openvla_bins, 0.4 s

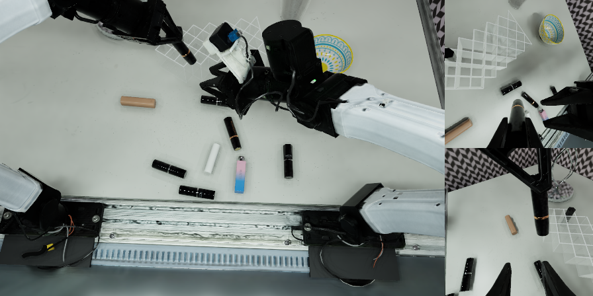R -21 -130 637, -80 -19 57, 46 -80 38, 35. L -90 -203 615, 61 10 78, 74 27 -61, 19. Camera 699, 1 -38 -92

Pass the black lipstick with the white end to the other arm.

140 154 144 102 167 160 99 129 116 143 139 95 143 17
